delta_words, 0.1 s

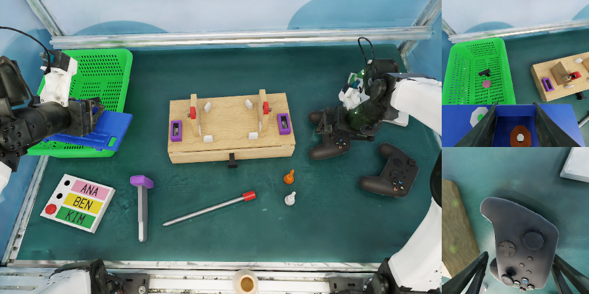R 287 670 388, -26 95 15, 96 28 -8, 90. L -305 462 348, 15 67 72, 98 0 -21, 52. Camera 708, -4 88 47, 100 5 0

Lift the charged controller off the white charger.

R right 2 up 32 near 3 tipaway 1 cw 2 tipright 10 open 1 L right 0 tipaway 0 close 6
